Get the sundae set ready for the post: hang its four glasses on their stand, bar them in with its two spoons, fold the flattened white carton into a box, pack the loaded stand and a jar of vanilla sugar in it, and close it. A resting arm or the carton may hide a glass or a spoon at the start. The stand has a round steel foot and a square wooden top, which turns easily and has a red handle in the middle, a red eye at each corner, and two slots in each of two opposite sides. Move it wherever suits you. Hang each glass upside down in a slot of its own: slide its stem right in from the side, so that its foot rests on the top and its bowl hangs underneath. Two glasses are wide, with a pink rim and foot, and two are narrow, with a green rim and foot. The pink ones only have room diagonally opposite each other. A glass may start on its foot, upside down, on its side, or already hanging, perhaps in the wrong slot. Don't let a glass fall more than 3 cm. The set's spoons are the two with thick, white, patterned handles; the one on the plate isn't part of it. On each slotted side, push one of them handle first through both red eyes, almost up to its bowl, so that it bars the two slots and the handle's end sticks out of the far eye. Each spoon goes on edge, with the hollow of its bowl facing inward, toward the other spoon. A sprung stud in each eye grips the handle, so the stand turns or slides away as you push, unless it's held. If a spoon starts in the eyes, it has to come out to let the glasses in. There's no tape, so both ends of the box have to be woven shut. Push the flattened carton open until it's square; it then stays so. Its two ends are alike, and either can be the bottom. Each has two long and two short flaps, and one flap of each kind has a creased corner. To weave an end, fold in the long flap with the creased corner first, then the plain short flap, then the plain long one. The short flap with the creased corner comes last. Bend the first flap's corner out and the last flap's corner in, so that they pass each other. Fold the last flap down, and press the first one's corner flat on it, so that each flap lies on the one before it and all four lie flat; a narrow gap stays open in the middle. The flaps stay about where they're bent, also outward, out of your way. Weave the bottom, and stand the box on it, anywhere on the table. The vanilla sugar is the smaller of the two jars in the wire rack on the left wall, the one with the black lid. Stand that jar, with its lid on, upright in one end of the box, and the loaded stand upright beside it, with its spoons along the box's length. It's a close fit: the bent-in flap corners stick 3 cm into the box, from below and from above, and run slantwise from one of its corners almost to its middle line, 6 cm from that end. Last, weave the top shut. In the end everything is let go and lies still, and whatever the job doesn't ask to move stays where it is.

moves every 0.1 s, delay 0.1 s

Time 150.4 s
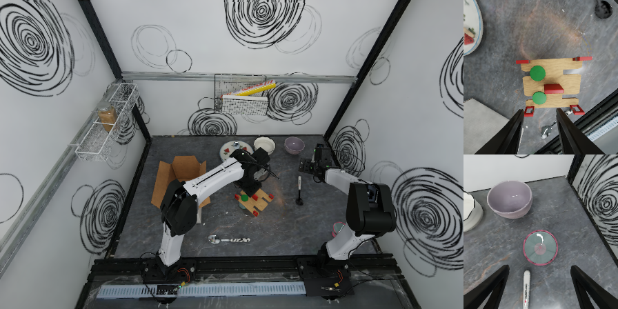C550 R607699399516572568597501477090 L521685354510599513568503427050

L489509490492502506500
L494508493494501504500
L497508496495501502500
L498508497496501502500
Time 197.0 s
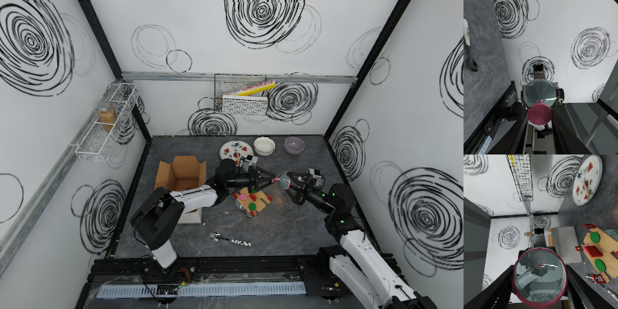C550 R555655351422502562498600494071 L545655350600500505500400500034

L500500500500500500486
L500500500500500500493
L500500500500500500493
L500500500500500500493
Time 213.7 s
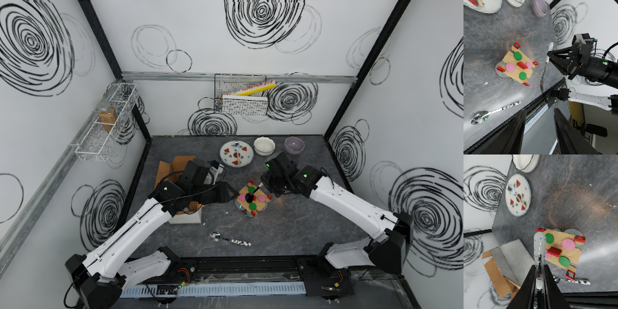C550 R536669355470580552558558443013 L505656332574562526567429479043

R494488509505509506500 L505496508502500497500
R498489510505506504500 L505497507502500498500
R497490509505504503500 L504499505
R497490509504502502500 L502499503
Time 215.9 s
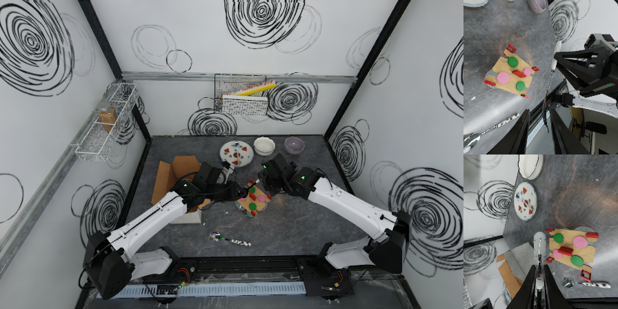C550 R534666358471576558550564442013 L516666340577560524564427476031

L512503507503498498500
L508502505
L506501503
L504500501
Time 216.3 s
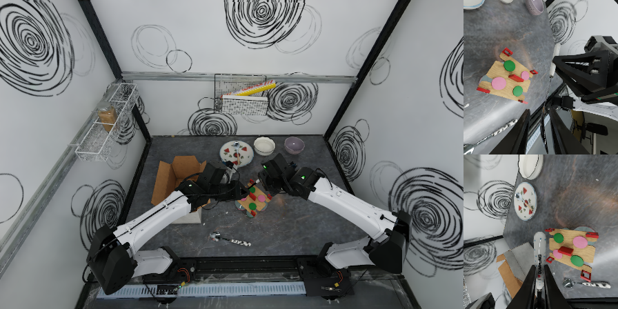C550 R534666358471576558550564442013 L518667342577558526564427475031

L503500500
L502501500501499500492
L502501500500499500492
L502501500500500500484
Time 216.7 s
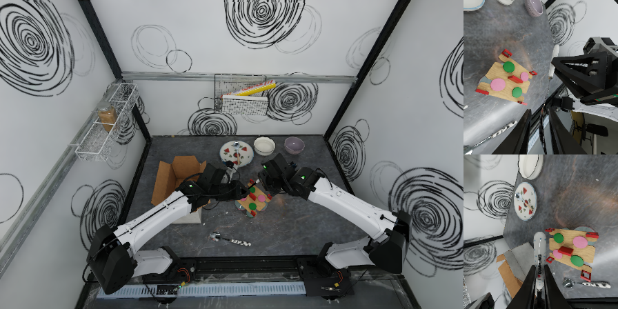C550 R534666358471576558550564442013 L519667342577558527563427475024

L501500500500500500485
L501500500500500500488
L500501500500500501492
L499501501500500501493
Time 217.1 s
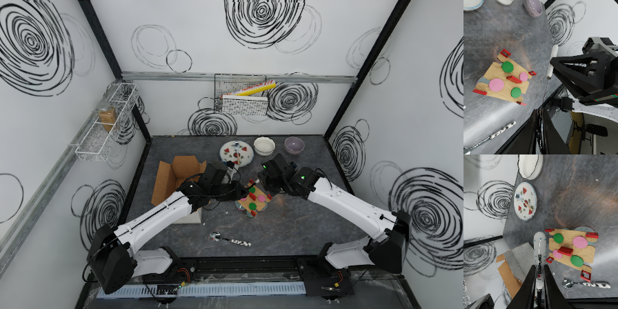C550 R534666358471576558550564442013 L519667342577558527564427476007

L500499500501501501494
L500499499501501500495
L500499499501501500495
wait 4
R500500499500499500528
R500500499500499500528
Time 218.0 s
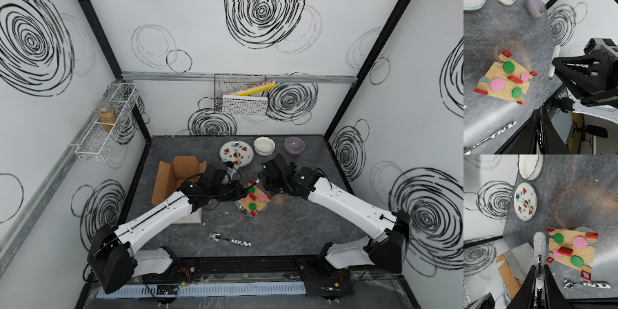C550 R534666358471576558550564441023 L519667342577558527564427475007

R500500499500500500517
hold
hold
R502500501
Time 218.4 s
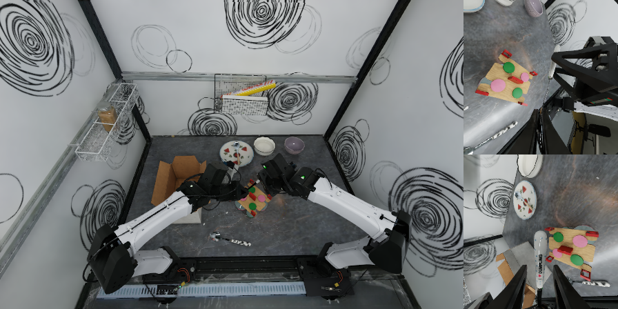C550 R533666358470576557550564441039 L519667342577558527564428474007

R505492495
R508484489
R511475482501500499500
R511470478
R509482481502494495500 L494504496503498504494
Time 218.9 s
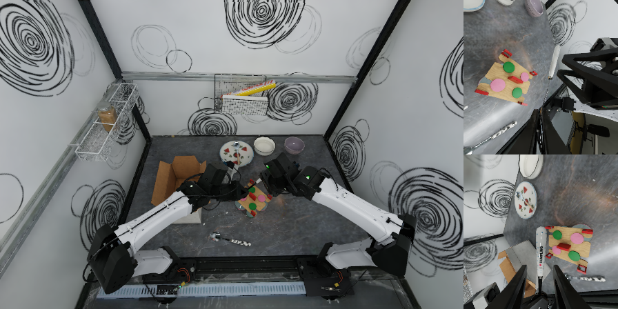C550 R535660354469575558550565443039 L519667342577558527564427475007

R508497487502490491500 L489509492506496508494
R504513492503480485500 L477518485512491515494
R500522495505472481500 L468524482517487521494
R498528495506465478500 L462528484520485524494
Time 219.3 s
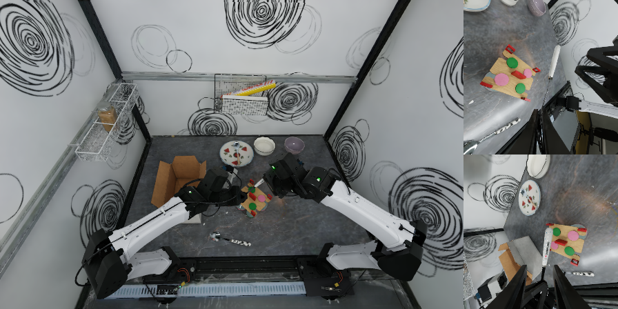C550 R536659350467576556564561453039 L516671335571562533570435471007

R495528496507461478500 L459528489521483525494
R493524498508461480500 L460526497519482523494
R491522499508461481500 L463523500517482521494
R491521499507464483500 L461522499518481522494
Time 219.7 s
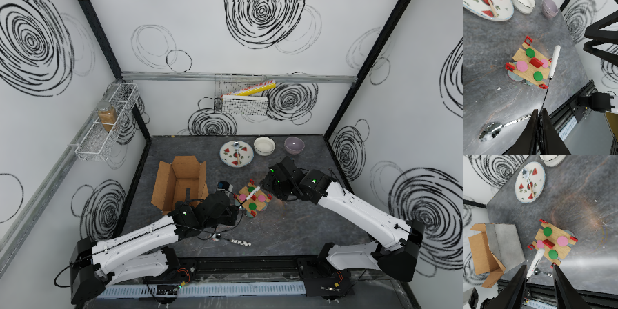C550 R536666349465581548586547483039 L508678327554568549584456468007

R492521499506468484500 L458524495520480523494
R492524499506467483500 L453526491522480526494
R493527499506465482500 L449526492524478526494
R493530499506462480500 L453519498523479523494
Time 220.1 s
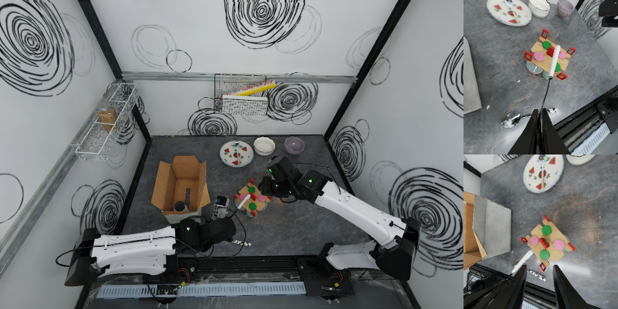C550 R535670348464583542593533515039 L500687319535569564593480471007

R493531499506460479500 L457513503521480519494
R493531498507459479500 L466503509517484512494
R494530498507460480500 L474497511513488507494
R495526498506466483500 L481493511510492504494
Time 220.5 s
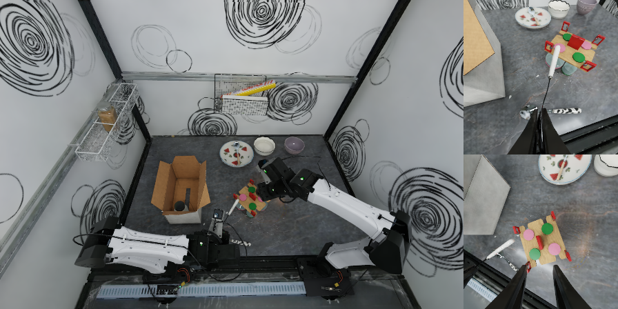C550 R534677348466587535588515546039 L493692317518565574598496480007

R495523498504471486500 L485494510509495504494
R496517498502480491500 L488495508508497505494
R497513498501488495500 L489496508507498505494
R498510498500493497500 L491496506506498505494
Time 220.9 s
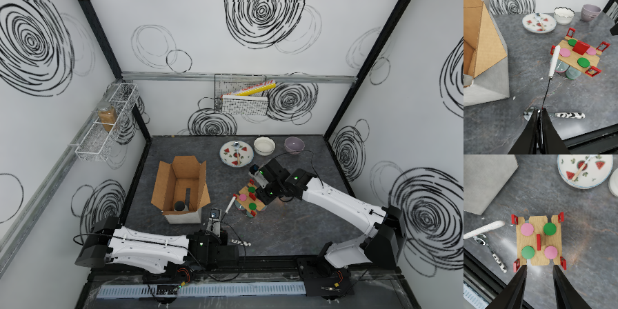C550 R534681348470590531573501568039 L491691319514562577599497484007

R498510499499496498500 L494497505505499504494
R498510499498498499500 L496498503503499502494
R498510499
R498509498
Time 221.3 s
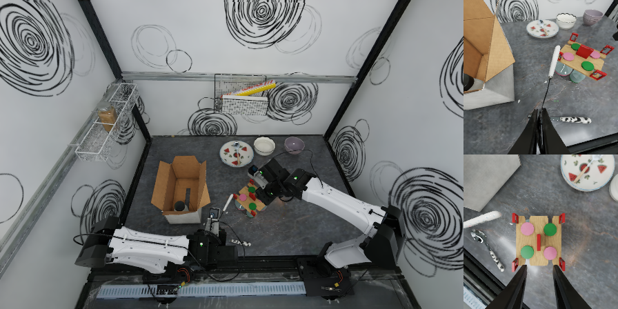C550 R533682348470590531572500570039 L489690320512559580599500486007

R499507499
R499503500
hold
hold
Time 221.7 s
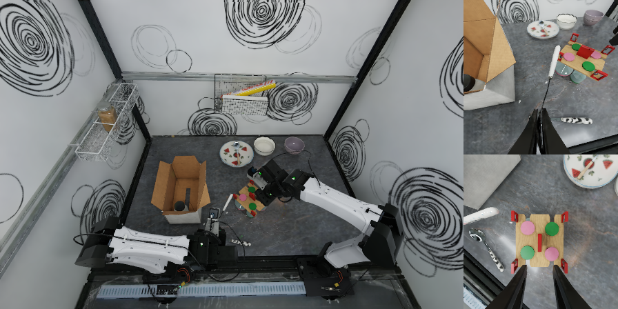C550 R533683347470591530571501570039 L489690320511559580599500486007

hold
hold
R497507504
R493514508
R488523512500500500494
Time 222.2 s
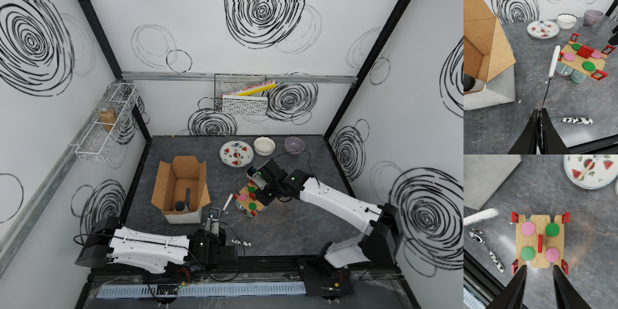C550 R532685348470591529571501570039 L489690320511559580599500486007

R486528514501500500494
R486525514502500501488
R487520513502500502491
R489513512503500503495
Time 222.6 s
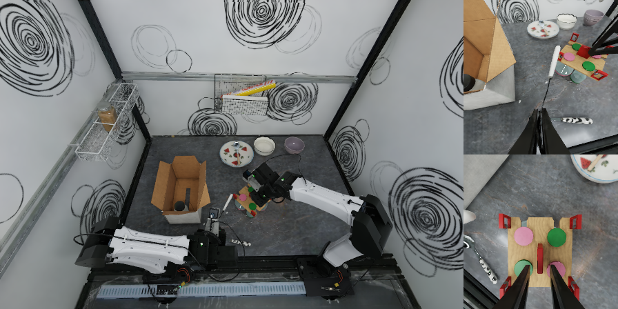C550 R529695351472592528571501570026 L489690320511559580599500486007

R491509510503500502500
R494504507
R496501505
R498499503
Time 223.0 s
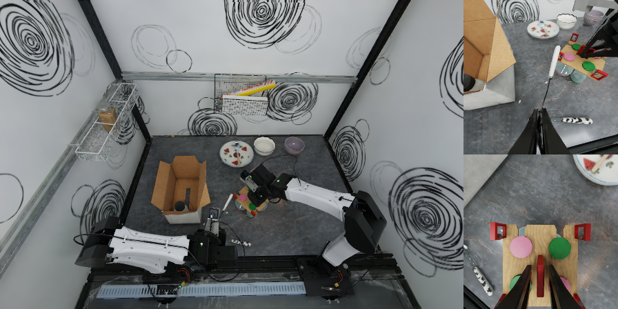C550 R527698353470591529571501570026 L489690320511559580599500486007

R499499502
hold
hold
hold
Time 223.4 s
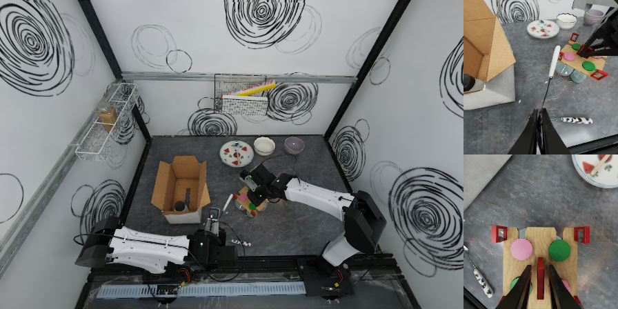C550 R527697353470591530571501570026 L489690320511559580599500486007

R501500500500500500474
R501500500500501500474
R500500500500500500491
R500500499500500500492
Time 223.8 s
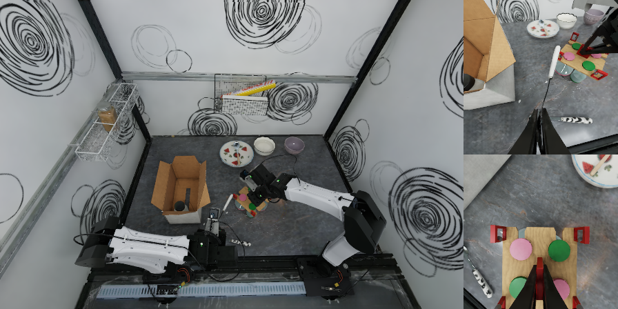C550 R527698353470591530571501570009 L489690320511559580599500486007

R501500500500500500492
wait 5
R500490500
R500481500
R500473503500498500492
R499465507500497501492
R496466516502493503492
R492468526504490505492
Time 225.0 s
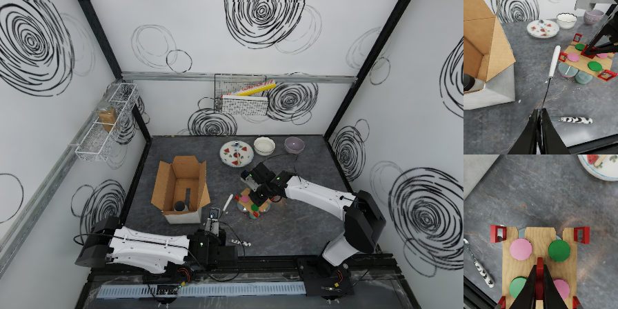C550 R529695352474594524569501572009 L489690320511559580599500486007

R490473530505488506492
R489476530506486506492
R488476529506484507492
R487475530506483507492
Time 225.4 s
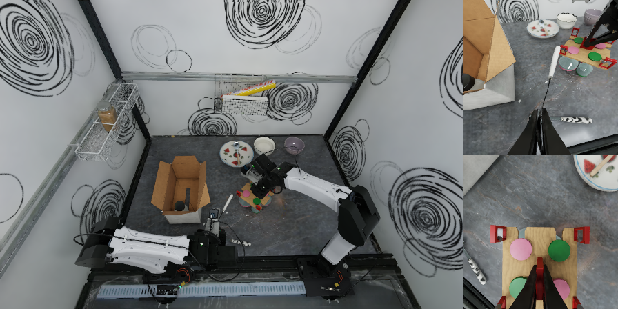C550 R531695359472594520562501578009 L489690320511559580599500486007

R487476532506482508492
R487478534506481508492
R487483530506482508492
R487486527506483507492
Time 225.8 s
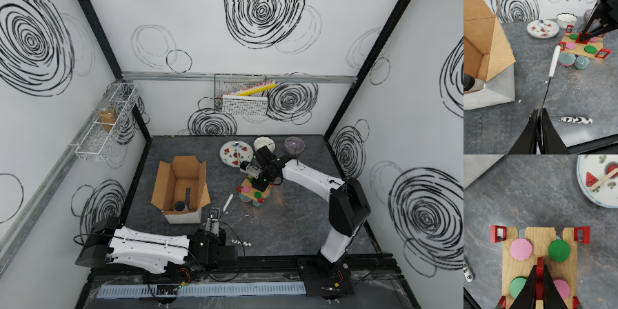C550 R531697368469594515550503586009 L489690320511559580599500486007

R487483518506487507492
R487482512505491507492
R489482507504494506492
R489482507503496506492
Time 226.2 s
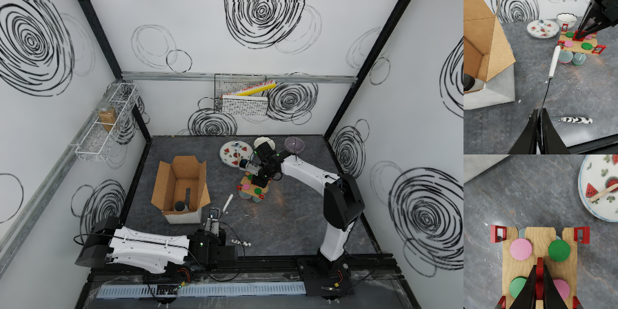C550 R530697371466593514542501591009 L489690320511559580599500486007

R489482507503497506492
R489481507503498506492
R490482506503499506492
R492484506503499505492
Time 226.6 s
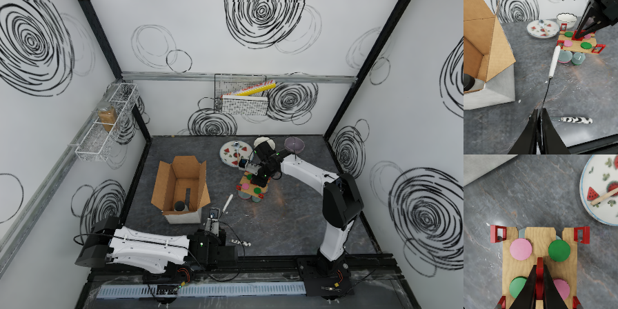C550 R529696371464592513540502592009 L489690320511559580599500486007

R495488504503500504492
R498492503502500502492
R499495502
R500495502
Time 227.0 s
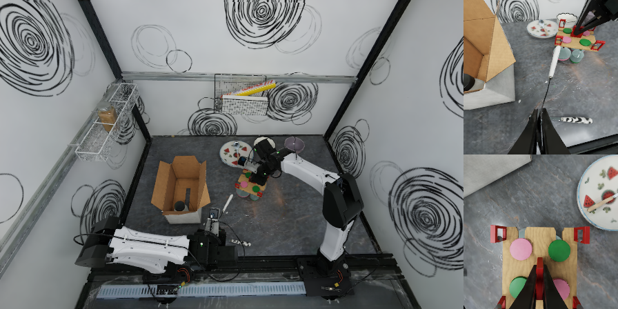C550 R528694372462591514539503592009 L489690320511559580599500486007

R499495502
R499495502
R499495502
R500496501
R500496501
R500497501
R500497501
R500497501
R500497501
R500497501
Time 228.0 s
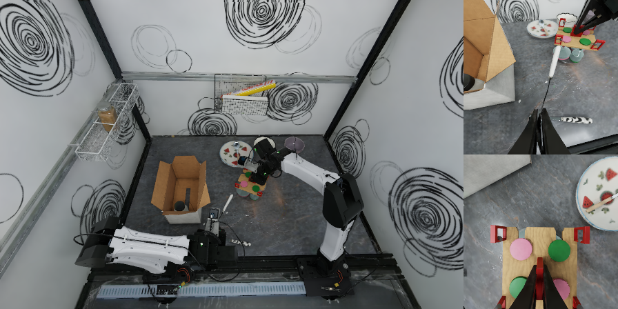C550 R528693372462591514539502592009 L489690320511559580599500486007

hold
hold
hold
hold
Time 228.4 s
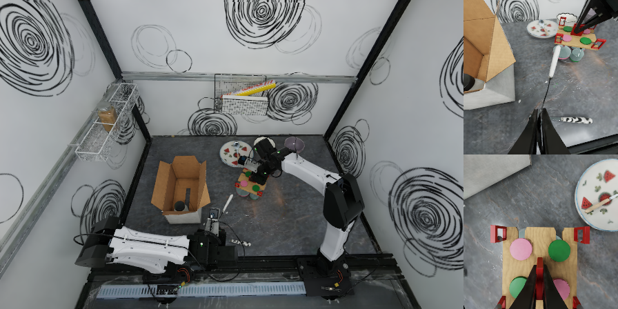C550 R527693372461591515539502592009 L489690320511559580599500486007

hold
R500504500 L502507501
R500508500 L504514502501499500494
R500512500 L506523503501498500494
R501517499 L509526504502498498494
R502521497 L512521509502497496494
